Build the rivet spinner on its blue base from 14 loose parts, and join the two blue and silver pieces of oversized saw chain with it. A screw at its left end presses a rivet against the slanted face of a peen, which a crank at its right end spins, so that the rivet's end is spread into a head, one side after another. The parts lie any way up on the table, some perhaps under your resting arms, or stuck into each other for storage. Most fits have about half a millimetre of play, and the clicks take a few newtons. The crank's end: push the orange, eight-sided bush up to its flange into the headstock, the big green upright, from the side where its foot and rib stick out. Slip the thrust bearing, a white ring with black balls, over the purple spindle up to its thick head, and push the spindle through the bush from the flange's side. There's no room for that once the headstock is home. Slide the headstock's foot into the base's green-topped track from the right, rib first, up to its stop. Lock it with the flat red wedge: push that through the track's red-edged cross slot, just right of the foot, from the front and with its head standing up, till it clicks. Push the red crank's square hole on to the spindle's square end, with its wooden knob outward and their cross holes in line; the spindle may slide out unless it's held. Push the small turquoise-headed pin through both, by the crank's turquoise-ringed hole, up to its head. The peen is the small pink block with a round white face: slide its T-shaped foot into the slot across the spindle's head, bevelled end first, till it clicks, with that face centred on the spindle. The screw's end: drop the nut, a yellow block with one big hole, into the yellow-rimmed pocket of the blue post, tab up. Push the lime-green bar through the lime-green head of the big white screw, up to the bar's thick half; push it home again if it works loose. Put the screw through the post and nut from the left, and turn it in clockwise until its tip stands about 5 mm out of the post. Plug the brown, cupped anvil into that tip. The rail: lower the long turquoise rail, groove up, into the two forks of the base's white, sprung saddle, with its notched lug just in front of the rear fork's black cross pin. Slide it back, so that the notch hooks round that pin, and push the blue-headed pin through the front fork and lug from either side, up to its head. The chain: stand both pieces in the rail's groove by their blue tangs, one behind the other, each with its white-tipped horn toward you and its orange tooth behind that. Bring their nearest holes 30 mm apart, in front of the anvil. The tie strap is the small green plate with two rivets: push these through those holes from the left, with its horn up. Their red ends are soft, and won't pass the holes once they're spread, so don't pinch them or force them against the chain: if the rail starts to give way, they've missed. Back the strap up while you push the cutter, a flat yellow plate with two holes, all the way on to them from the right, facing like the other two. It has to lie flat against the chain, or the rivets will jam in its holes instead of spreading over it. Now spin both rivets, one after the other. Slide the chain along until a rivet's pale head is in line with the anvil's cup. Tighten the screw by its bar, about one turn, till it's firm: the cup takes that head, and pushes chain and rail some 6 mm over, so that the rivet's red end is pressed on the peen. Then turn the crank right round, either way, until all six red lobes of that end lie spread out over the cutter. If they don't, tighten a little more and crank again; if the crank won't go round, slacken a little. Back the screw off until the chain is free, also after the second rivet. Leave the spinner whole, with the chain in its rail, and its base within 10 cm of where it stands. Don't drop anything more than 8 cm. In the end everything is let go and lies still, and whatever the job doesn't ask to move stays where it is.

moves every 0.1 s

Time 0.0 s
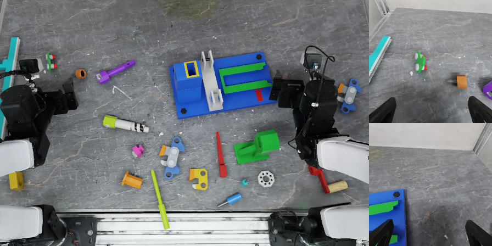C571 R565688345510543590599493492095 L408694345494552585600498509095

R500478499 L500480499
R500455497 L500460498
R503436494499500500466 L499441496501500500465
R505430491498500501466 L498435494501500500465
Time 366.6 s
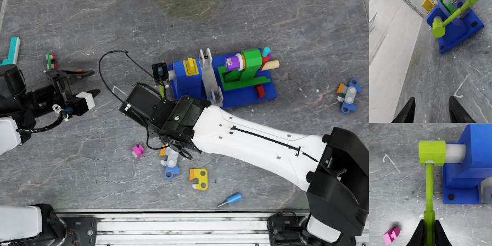C571 R482682318489586549598501520014 L441679337579532553514574435045

R502499499
R502499499
R502500499
R502500499
R502500499
R502500499
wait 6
R501499502
R500499505
R500499506
R499499509
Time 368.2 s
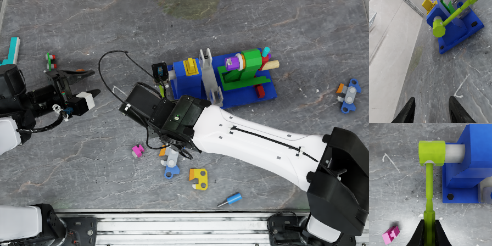C571 R482682317489587549598500520014 L441679337579532553514574435045

R497499510
R496499511
R496500514
R495501517
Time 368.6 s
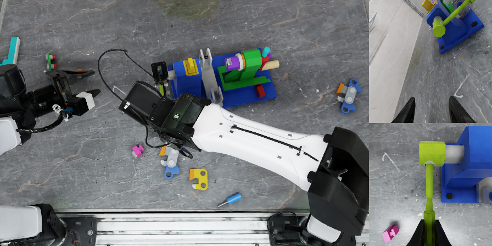C571 R482681317490587548598500521014 L441679337579532553514574435045

R494501518
R493501520
R493501522502501502500
R493501522503501502500
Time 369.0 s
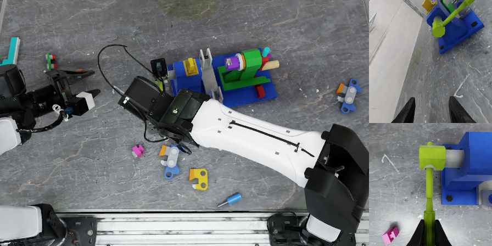C571 R482681319490588547598499521014 L441679337579532553514574435045

R493501522503500502500
R493501523503500502500
R492501524503501502500
R492501525503501502500
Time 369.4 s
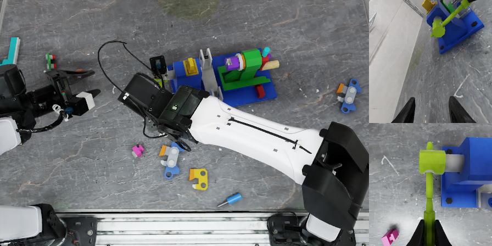C571 R482681321490588547598499522014 L441679337579532553514574435045

R492501527503501502500
R493501524503501502500
R493501524503501502500
R493500524503501502500
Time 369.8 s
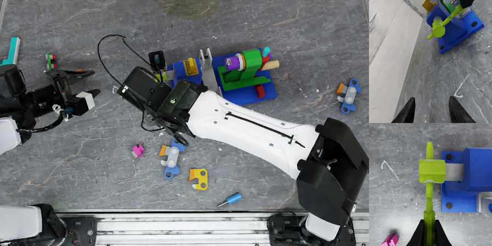C571 R481681324491588547598499521014 L441679337579532553514574435045

R493500524503501502500
R493501524503500502500
R493500524503500502500
R493500524503500503500
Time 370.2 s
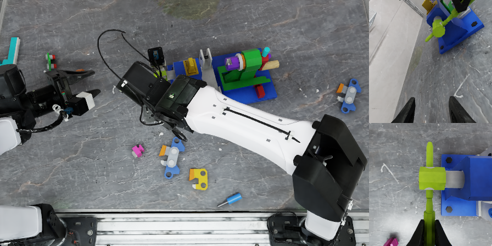C571 R481681326491588547598499522014 L441679337579532553514574435045

R493500525503501503500
R492500525503501503500
R492500526503501502500
R493500523503501502500
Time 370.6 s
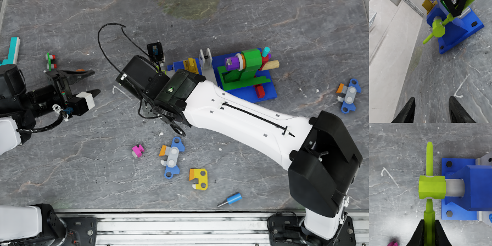C571 R480681329490588547598499521014 L441679337579532553514574435045

R494500519503500502500
R495501516503500502500
R495500516503500502500
R495500516503500502500
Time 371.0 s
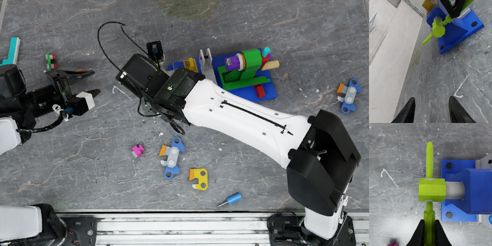C571 R480681329491588547598499521014 L441679337579532553514574435045

R495500516503500503500
R495500514503501503500
R495500511503501502500
R497500507
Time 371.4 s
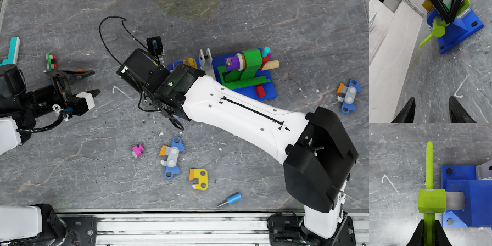C571 R479681332489587548598500521014 L441679337579532553514574435045

R498500503
R498499503
R498499503
R499500501501500500500 L499501501493497498500
R501500499 L497502503486494495500
R501499499500500500523 L496503505480491493500
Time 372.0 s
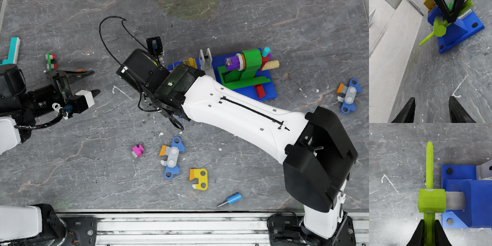C571 R479681333489586549598500521018 L441679337578533553518570431045

R501500499500500500523 L495503505477489492500
R501501496499499500514 L495505505475488491500
R500504490497498499500 L495506504473487491500
R501496481495497499500 L495506504473487491500
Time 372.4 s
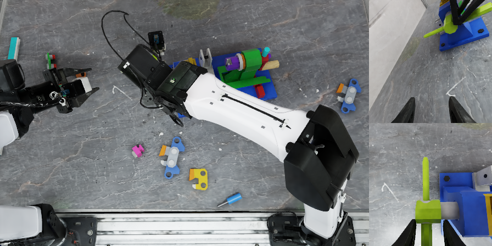C571 R479680336489584553598501519036 L439679339575539554531552420045

R503488474495497498500 L495507504473486491500
R506480471495498498500 L495508503473486491500
R505471469496498499500 L495508503473486491500
R504471472497499501500 L496506502480489494500
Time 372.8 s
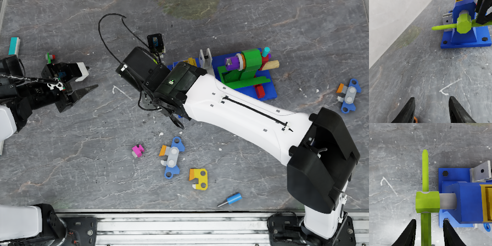C571 R480677332491586551598498520036 L438681341572545553544529415045

R504476478497499501500 L496506502480489494500
R505485482497500501500 L496506502479488494500
R504491484496500500500 L496506504477486493500
R504493484497499500500 L495506504476485493500
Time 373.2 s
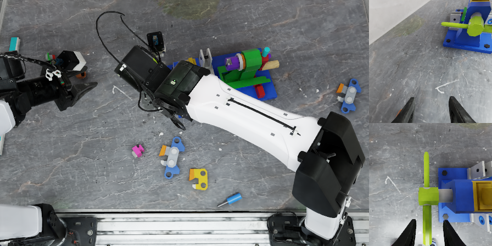C571 R480674331491586551598499520036 L437682342569551552555510417045

R503492485497499501500 L495507503475484492500
R502492487 L494507503474484492500
R501495490 L494507503475483493500
R501501493 L494506503475483493500
